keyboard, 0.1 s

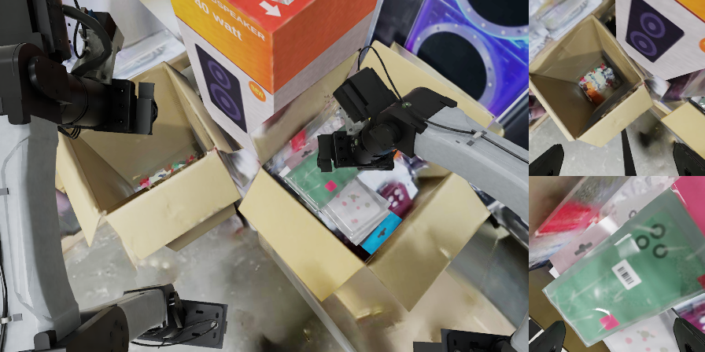R 132 669 315, -22 96 18, 97 20 10, 92. L -227 463 308, 5 88 47, 99 0 -10, 92. Camera 1200, -3 92 39, 100 3 0

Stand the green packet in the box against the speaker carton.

R> a1 f4 w1 k2 e8 j1
